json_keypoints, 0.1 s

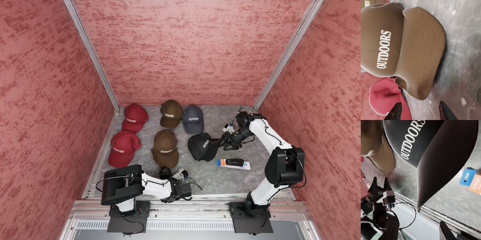R 281 -180 171, -13 58 -80, -8 -81 -58, 42. L 186 138 53, 83 22 -51, -47 -20 -86, 40. Camera -117 60 890, 63 -1 -77, 1 -100 1
{"right": {"points": [296.0, -250.3, 267.2, 283.2, -155.1, 188.9, 277.9, -205.3, 153.2]}, "left": {"points": [86.0, 111.2, 113.5, 172.1, 131.6, 27.0, 200.0, 143.7, 78.5]}}

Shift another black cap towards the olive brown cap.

{"right": {"points": [296.0, -250.3, 267.2, 283.2, -154.8, 189.2, 277.9, -205.6, 152.9]}, "left": {"points": [75.4, 123.5, 125.1, 162.5, 156.2, 43.6, 188.6, 164.4, 96.7]}}
